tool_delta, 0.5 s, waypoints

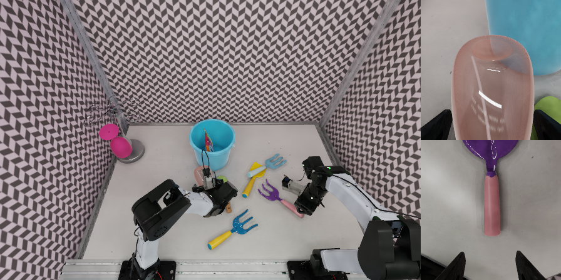R 365 805 321, 0 100 -1, 67 1 74, 57. L -30 850 446, -26 53 81, 96 2 29, 92. Camera 884, -1 77 64, 100 1 0

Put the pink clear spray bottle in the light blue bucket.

R500500500500500500501 L498500502500499500501
